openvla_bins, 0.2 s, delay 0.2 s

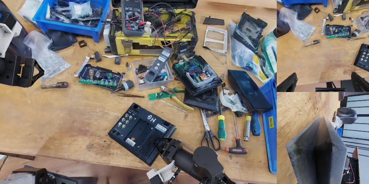R 54 167 615, -76 -35 54, -27 -59 -76, 33. L -291 -59 465, 9 -6 99, 98 21 -8, 93. Camera 701, 0 -42 -91

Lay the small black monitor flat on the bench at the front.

128 128 128 127 128 128 0 128 128 128 128 128 128 255
